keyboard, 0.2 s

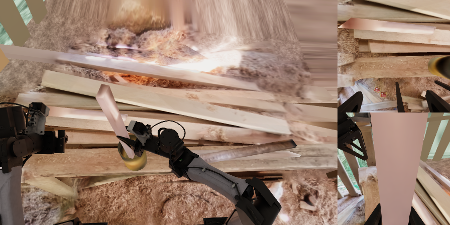R -122 689 293, -94 4 34, 34 -3 94, 34. L -346 664 257, -1 87 49, 100 0 2, 92. Camera 979, 5 88 48, 100 -6 0

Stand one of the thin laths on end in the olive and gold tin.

R> x34
